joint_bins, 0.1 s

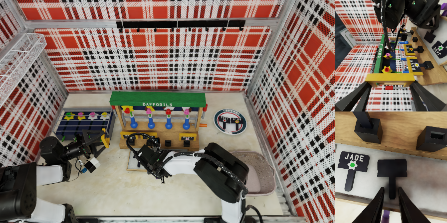R joints 57 106 56 -19 22 44, 262 -22 26, 49 7 -87, 13 -99 0, 30. L joints 11 83 17 68 75 88, 290 192 201, 43 -90 1, 0 -1 -100, 77. Camera -130 -72 877, 64 1 -77, 0 -100 -1

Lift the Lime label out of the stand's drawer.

128 128 128 128 128 128 82 128 128 128 128 128 128 100
